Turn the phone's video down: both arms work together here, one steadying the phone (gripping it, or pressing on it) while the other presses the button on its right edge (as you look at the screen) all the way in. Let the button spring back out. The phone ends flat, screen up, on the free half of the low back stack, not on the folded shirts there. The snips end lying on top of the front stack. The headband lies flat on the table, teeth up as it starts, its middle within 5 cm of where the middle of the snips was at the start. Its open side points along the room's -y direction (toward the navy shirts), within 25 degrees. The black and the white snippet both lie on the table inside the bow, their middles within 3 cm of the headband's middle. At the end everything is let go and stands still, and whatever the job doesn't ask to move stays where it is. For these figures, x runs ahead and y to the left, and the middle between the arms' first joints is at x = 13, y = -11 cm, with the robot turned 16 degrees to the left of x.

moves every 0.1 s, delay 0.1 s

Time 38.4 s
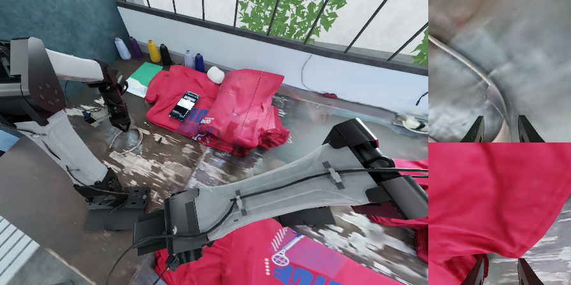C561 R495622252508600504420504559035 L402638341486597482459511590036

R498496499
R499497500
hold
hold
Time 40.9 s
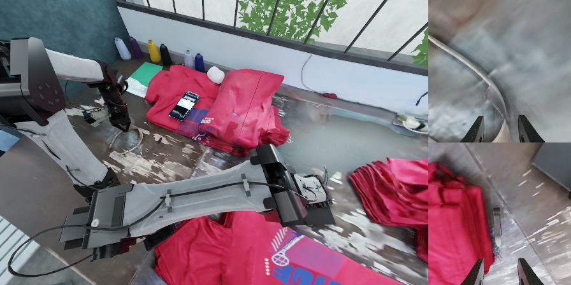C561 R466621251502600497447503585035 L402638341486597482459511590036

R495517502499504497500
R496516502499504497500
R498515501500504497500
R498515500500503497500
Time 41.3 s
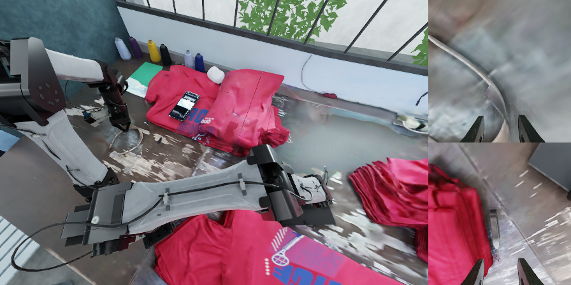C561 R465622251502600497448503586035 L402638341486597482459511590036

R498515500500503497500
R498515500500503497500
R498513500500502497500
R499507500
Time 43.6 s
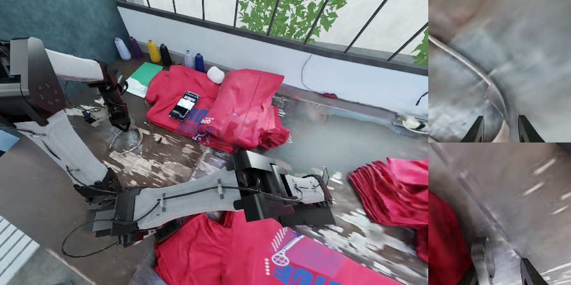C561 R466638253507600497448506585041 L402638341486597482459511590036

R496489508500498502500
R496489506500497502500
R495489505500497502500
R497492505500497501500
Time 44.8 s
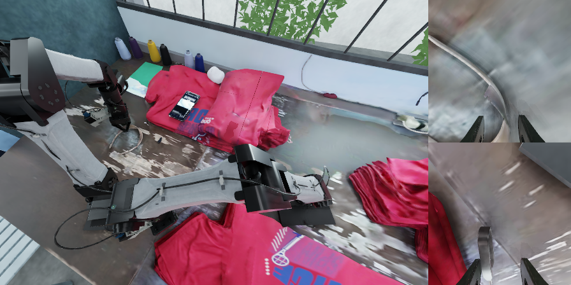C561 R464635256504600497447505584041 L402638341486597482459511591036

hold
R504500497502499501500
R507501494504499502500
R510504492505498502491
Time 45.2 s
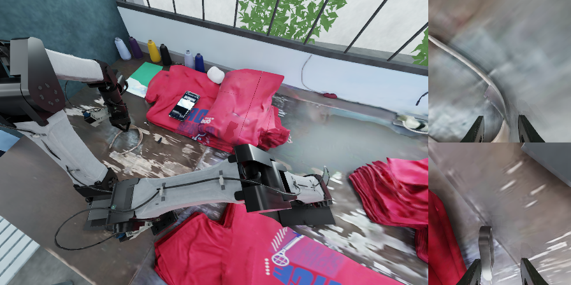C561 R464636256505600497446505584041 L402638341486597482459511591036

R509500491505498503491
R506496491504499504493
R505498493503500503500
R505499494
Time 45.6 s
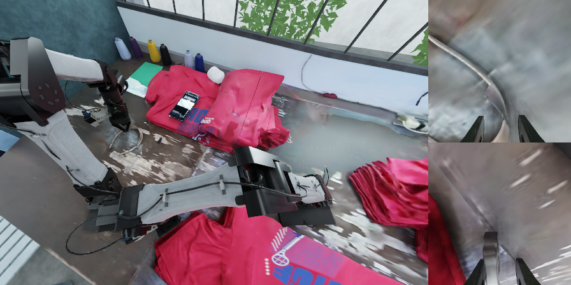C561 R466639256503600500444502583031 L402638341486597482459511591036

R505500494
R505500494
R505500494
R505500494501500500470
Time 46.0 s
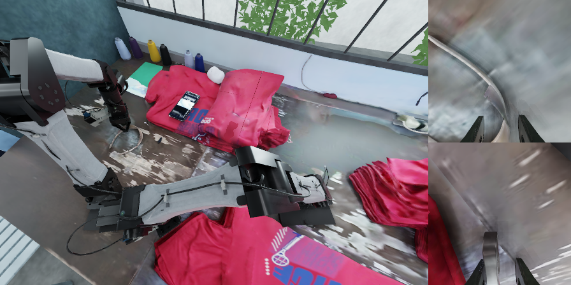C561 R466639256502600501444501583030 L402638341486597482459511591036

R505500494501500500470
R505500494501500500491
R504500495500500500490
R504500496500500500490
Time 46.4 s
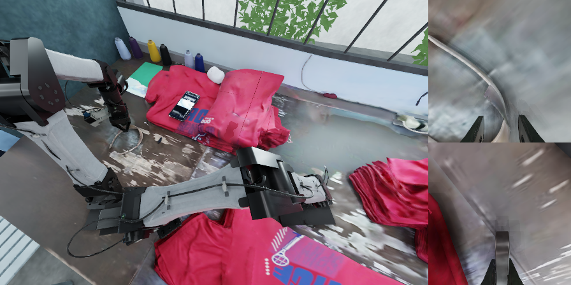C561 R466639255502600502444499583010 L402638341486597482459511591036

R503500497
R503500497
R502500498
R501490499
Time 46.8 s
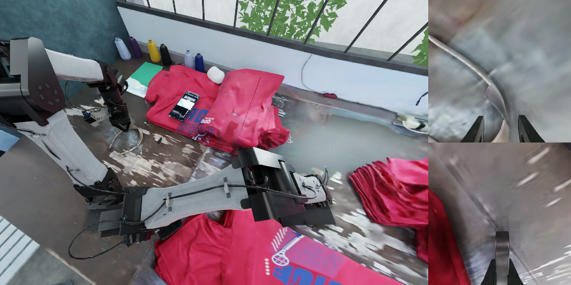C561 R467639255502600502444499583010 L402638341486597482459511591036

R500480499
R499465499
R493450498498500504490
R491435497498501507490
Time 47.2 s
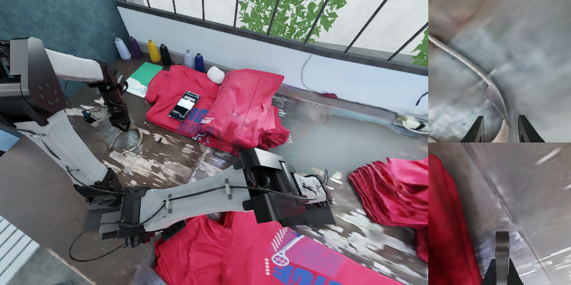C561 R471636255508600503444502583010 L402638341486597482459511591036

R494426495498501508490
R491441495498501509490
R488462497498501510490
R491480500498501507490
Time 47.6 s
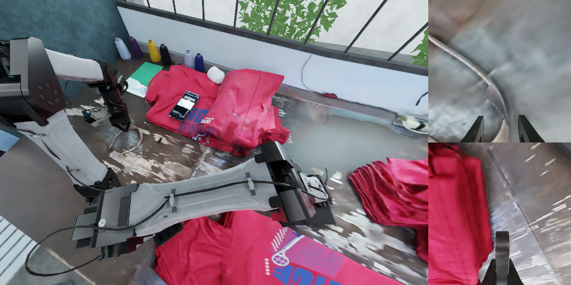C561 R471620253506600503444501583010 L402638341486597482459511591036

R493487502499501504490
R495488502499501503490
R494488502499501504490
R494489501499501504490
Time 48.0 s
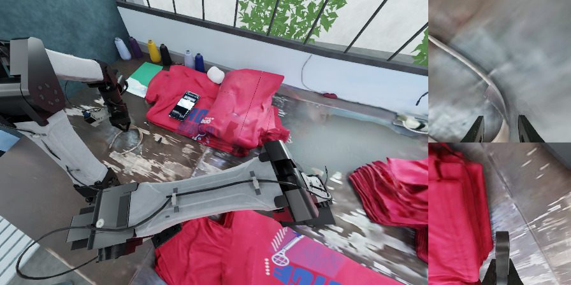C561 R471619253504600502444500583010 L402638341486597482459511591036

R495490502499501503490
R496491502
R498493501
R500497501
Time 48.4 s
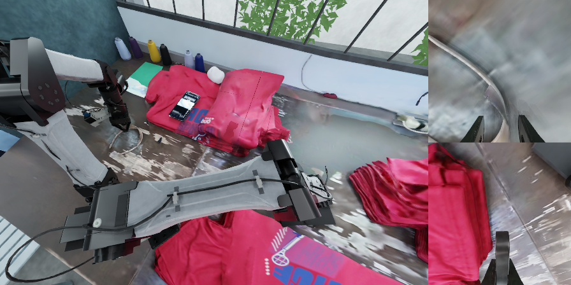C561 R469617252502600502444500583010 L402638341486597482459511591036

hold
hold
hold
R514499496505498503490 L499503501
R528497492509497507490 L499505502
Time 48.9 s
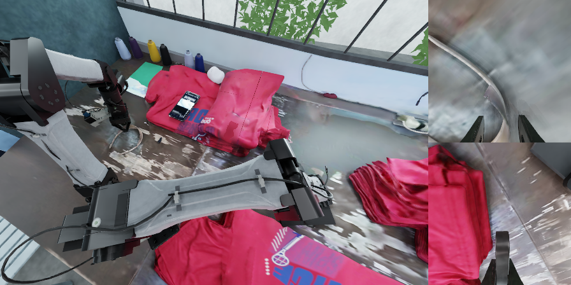C561 R470616252501600501444499583010 L402638341486597482459511591036

R533496492511497507490 L499506502
R537497489513496507490 L499506501500499500500
R538503491515496508490 L499506501
R536508496516498506490 L499506499
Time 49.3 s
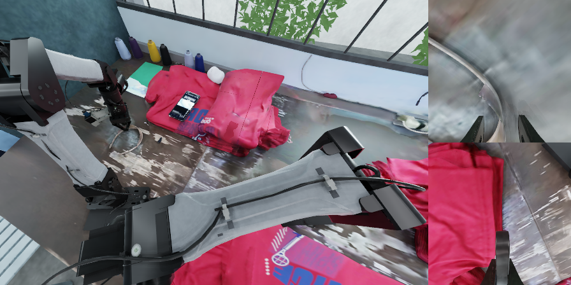C561 R480612248490599507441488580010 L402638343486598484459509591036

R536507496517498507490 L499506499
R536507497517498509490 L500506499
R533507498516498508490 L500506499
R533506498516499509490 L499505499
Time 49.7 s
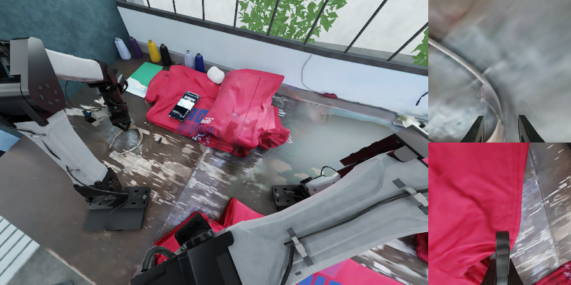C561 R492612244481596518439474575010 L401638343486598484459509591036

R534507497517499510490 L499506499
R532509498516499509490 L500506499
R531508498516499510490 L500505498
R532508499517500512490 L500505498
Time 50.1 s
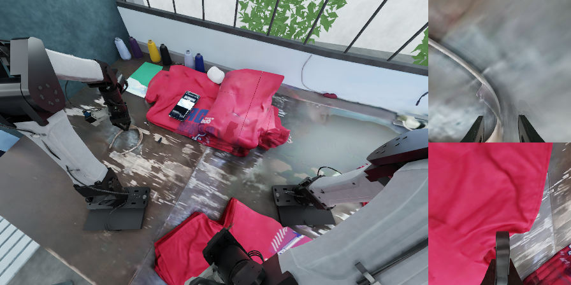C561 R504612239472592528438460568010 L401638343486598484459509591036

R529508499515500511490 L500504498
R528508499515500512490 L499502499500499501465
R529509501516500512490 L499501500500500501465
R526514502516500512490 L499501499500500500490
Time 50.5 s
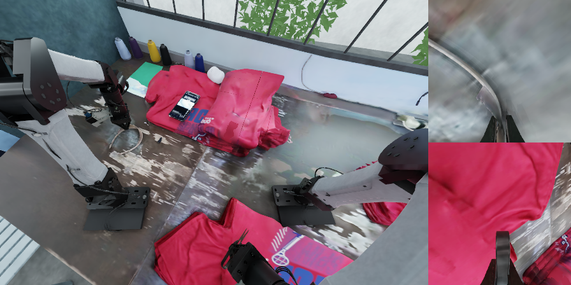C561 R515613235462585536440448561010 L401639343486598483459509591009

R519517503514501511490
R510520507511502509490
R506523508510501506490
R503524510510500504490
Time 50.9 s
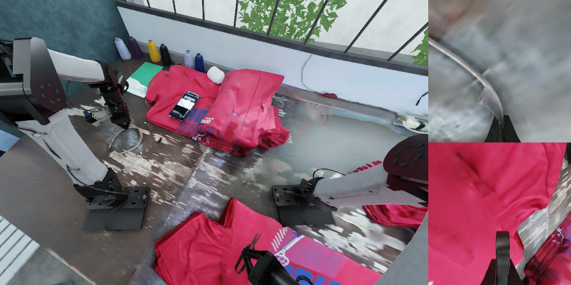C561 R521616234455579541445439557010 L401639343486598483459510591006

R501523508509499503490 L500501499
R500520508510499502490
R500519508510499502490
R500516507509498502490 L500492499
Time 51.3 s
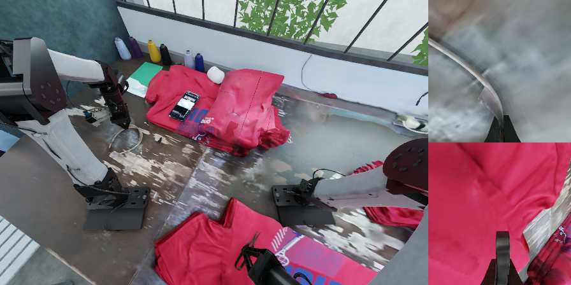C561 R522619234455578543446437557010 L401639343486598483459510591006

R501514507509498502490 L500483499
R501511508509498501514 L500469500
R501510508508498501506 L499459502
R501510508508498501500 L499458505504500501496
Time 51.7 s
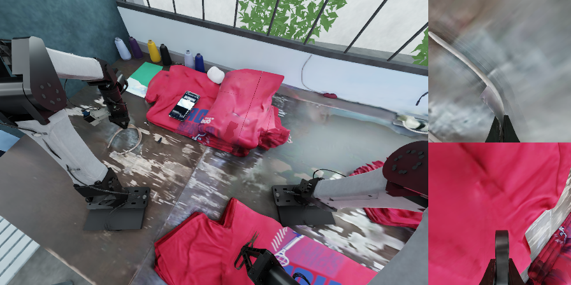C561 R522620234454577543447437557016 L402636341487597479459514590005

R501508507508498501504 L499467507506500501497
R502506507508498501507 L499478505506500501497
R503503506508498501514 L499485502504500501497
R503501504508498501511 L500486501503500501497
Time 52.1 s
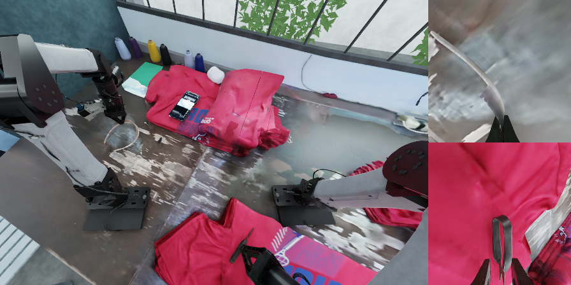C561 R522620234454577544447437556025 L401629343486597481459512590005

R504499501507498502515 L499486501503500501497
R504498496506499503510 L499487501504500501497
R504497492505499503505 L499488503504500501497
R504498491504499503500 L500492501
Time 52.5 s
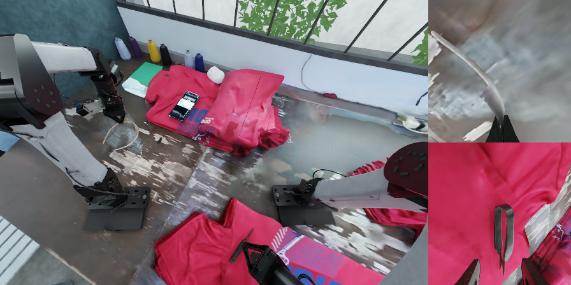C561 R524619234455577545446436554043 L401627343486597483459510590005

R504501493504499503500 L500497500
R504503494505499502500
R504503494505499502500
R503503494505499501500
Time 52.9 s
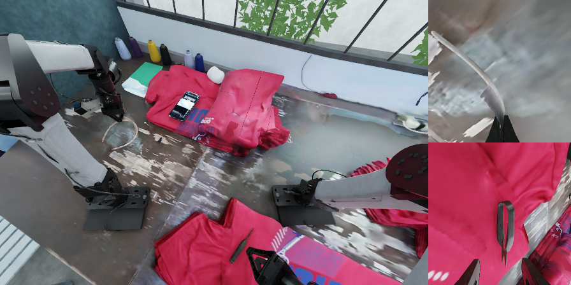C561 R526616231453576545447435555043 L401626343486598484458509591005

R504503494505499501500
R503504495505499501500
R502506496505499501500
R501508498505499500500
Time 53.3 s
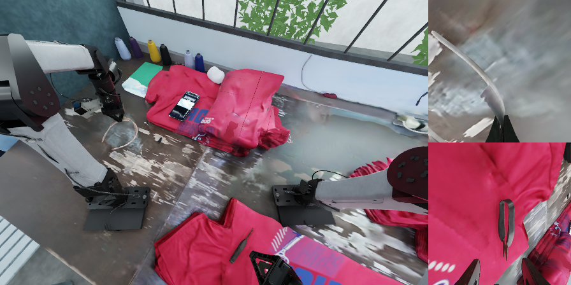C561 R528615230453576545447435555043 L401626343486598484458509591005

R500508499506499500500
R500508499506499500500
R500508499505499500500
R500506500504499501500
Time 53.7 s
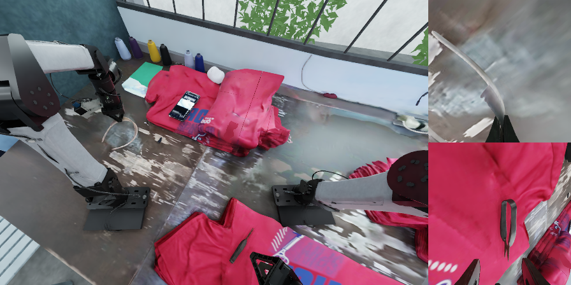C561 R528616229453576546447434554043 L401626343486598484458509591005

R499502500503499501500
R498501501
R498500501
R498499501
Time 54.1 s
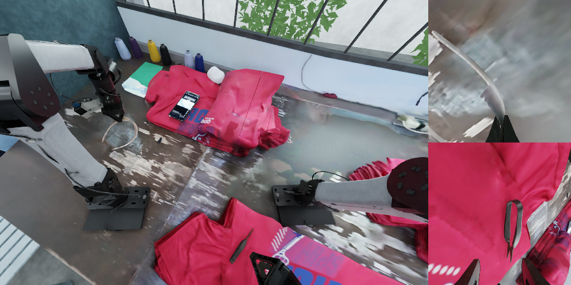C561 R528617229453574548447433552043 L401626343486598484458509591005

hold
hold
hold
hold
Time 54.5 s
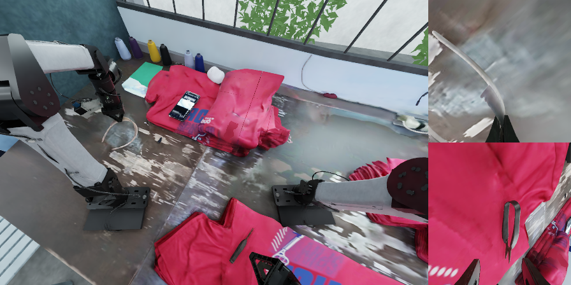C561 R528617229452574548447432551043 L401626343486598484458509591005

R492502506 L500501500496521496497
R484504511 L500501500493543493497
R480505518 L500501501491561490497
R480505525 L500501501489570489497
R486503525502498498500 L500501501488575488497
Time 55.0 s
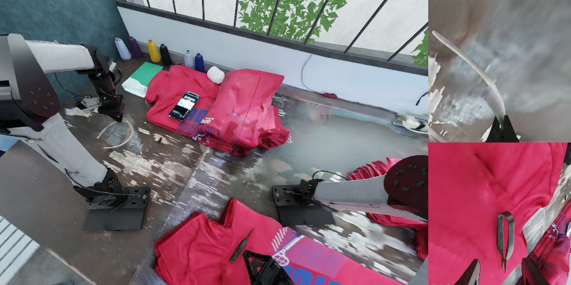C561 R523618231453574548448433553043 L401626343486598483494516599005

R489499521 L500501501488577488497
R493497516 L500501501488578487497
R495498513 L500501500488579487497
R496498513 L500501501488579487497
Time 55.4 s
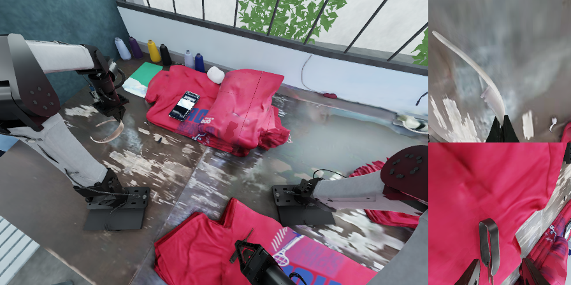C561 R519619236453574548447433551043 L401626344485597483562522575005

R495497513 L500501500488579487497
R495495514 L500501500488579487497
R495495513 L500501500488579487497
R495495514 L502493499492565491497
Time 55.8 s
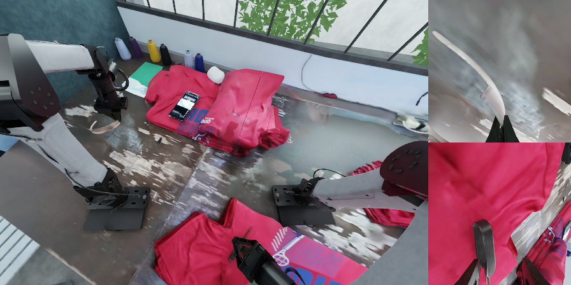C561 R518618238453574548446433551043 L401626344485597483598517510005

R494495514 L504484497497552494497
R494494514 L513478488501540496497
R495494513 L521477478502535496497
R497495511 L520488479499525497497
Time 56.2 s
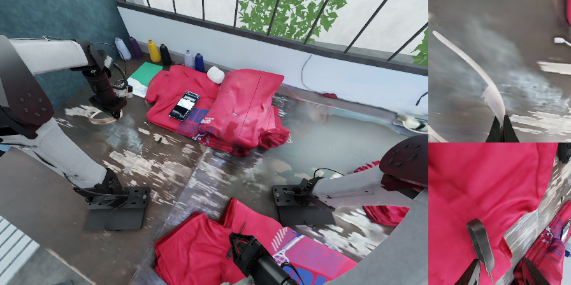C561 R515617240453574548446433551043 L403620343483598491591512462005

R499492509 L523496477498522496497
R500489507 L527501473498522496497
R501489506 L526502474498520496497
R503481501 L528499474500520496497
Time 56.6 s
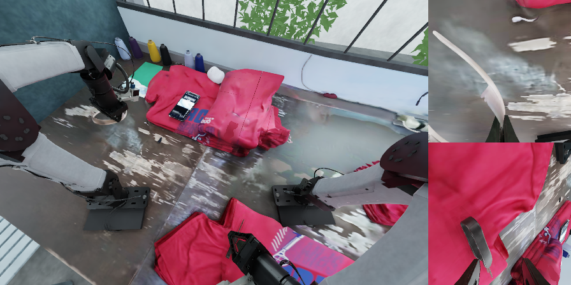C561 R515616241453574548445433550043 L410615336482598496581513442005

R506473494 L531502471499521495497
R504473490496501504500 L528505473498518495497
R507475484494501505500 L529506472498519494497
R511476482495501504500 L532508469498520494497
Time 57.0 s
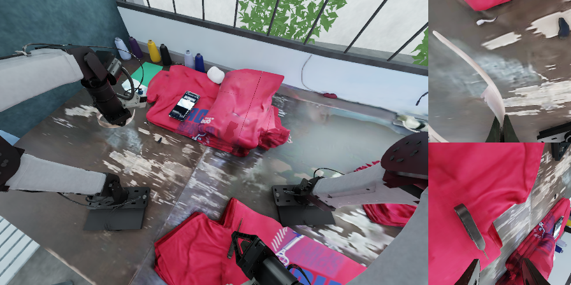C561 R517611241455573551444432548043 L418612329483599503569514429005

R510480483495501504500 L530508472498518494497
R505488488494502504500 L530508471498518494497
R502495495495503503500 L532510468497520495497
R501498498496502501500 L528511471496517495497
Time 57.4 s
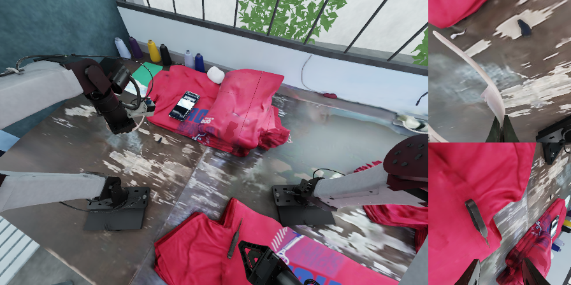C561 R520605236452573549445432549043 L426612321487599508554514417005

R501498498497501501500 L532511475496518495497
R501498498 L536513477496519495497
R501498498 L533513479495516495497
R501498498 L533513478496515494497
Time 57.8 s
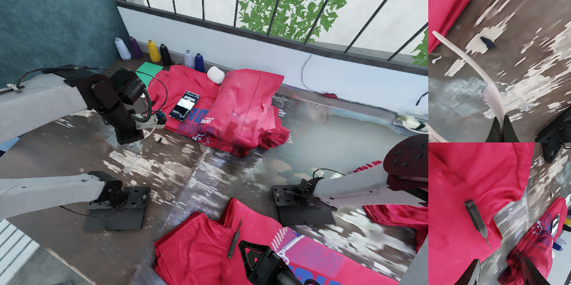C561 R520605237452573549446432550043 L436613314491599511536513408005

R501498498 L536513476497516494497
R501498499 L531513478496514495497
R501498499 L530514475496514495497
R501498499 L531516472496516495497
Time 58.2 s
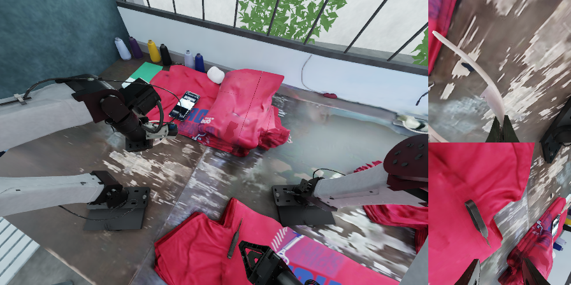C561 R520605236452573549447432550043 L446614309496599512518513403005

L527515473495514495497
L525515470495514495497
L526517466495516495497
L521516468495514496497
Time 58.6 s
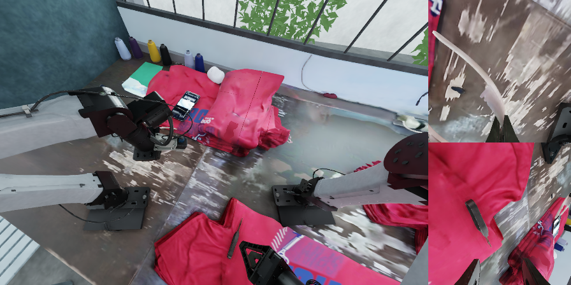C561 R520605236452574548447432551043 L455616301503599513501513401005

L520518467494514497497
L522520465495516497497
L518519468495513497497
L514523469494515498497
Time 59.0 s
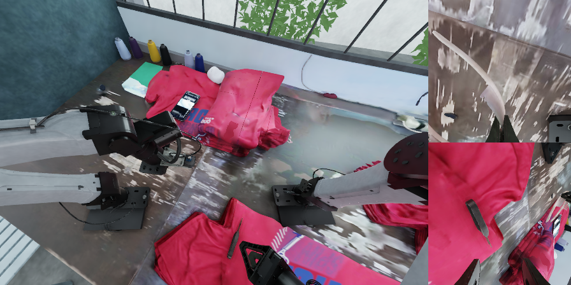C561 R520605236452574548447433551043 L463619292509599511483513402005

L514526468494518498497
L510529468493522499497
L504531470492525500497
L499532476492527501497
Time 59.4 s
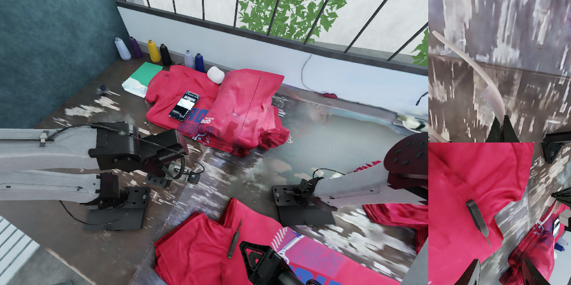C561 R520605236452574548447433551043 L469624285517598508467514407005

L497532480492529500497
L496529483492530500497
L495527485492531500497
L495524489493523501497
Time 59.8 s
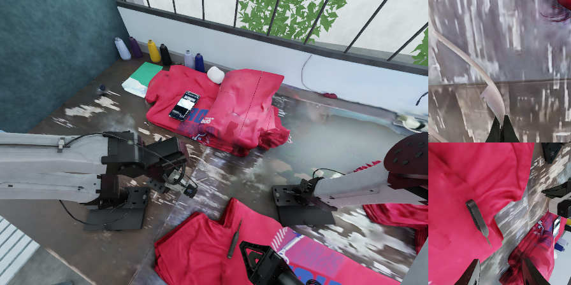C561 R520605236452574548447433551043 L470631281520598501445512417005

L495522489494516502497
L494520490494509502497
L494519491494505502497
L493516491494504502497
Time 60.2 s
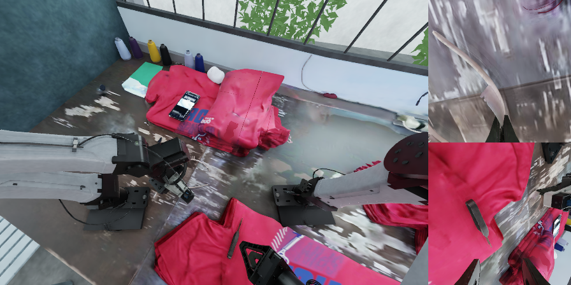C561 R520605236452574548447433551043 L471635281521598497434512426005

L492514491494503503497
L491514490494503503497
L491514490494502503497
L491513490494502504525
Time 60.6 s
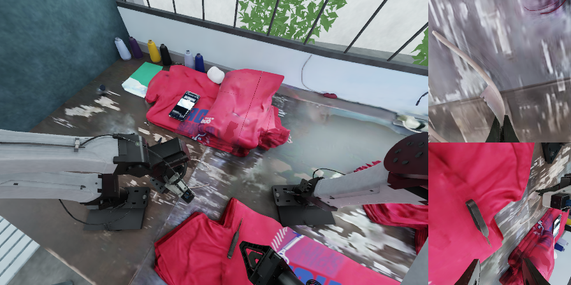C561 R520605236452574548447433551043 L471635281522598497434513426005

L491513490494502504525
L493510492495502503516
L498503496497501500500
hold
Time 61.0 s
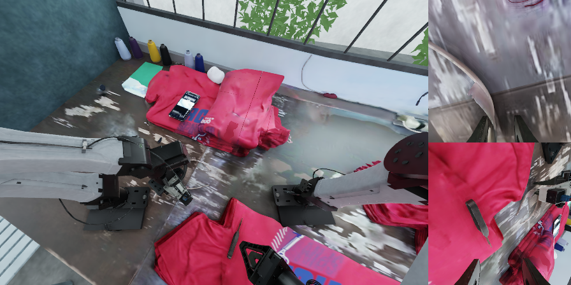C561 R520605236452574548447433551043 L468638279518598492432507427028

hold
L501492501
L500484501
L502477501
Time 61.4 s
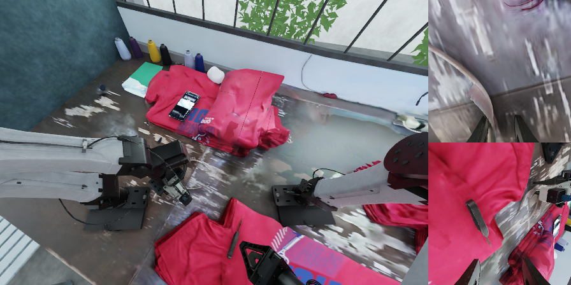C561 R520605236452574548447433551043 L468638278517598491432505427028

L510471504502500496500
L514471506503500494500
L512475505503500495500
L510478504502500496500
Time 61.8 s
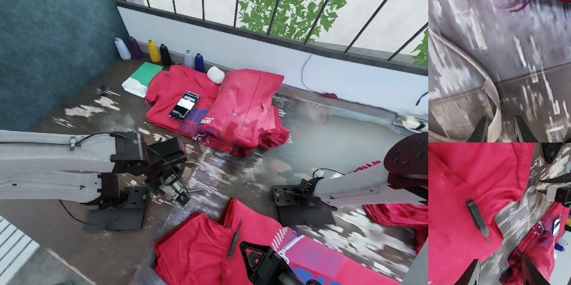C561 R520605236452574548447433551043 L467634277515598490432503427028

L510479504502500496500
L510479504503500496500
L510479504503500495500
L510479504503500495500
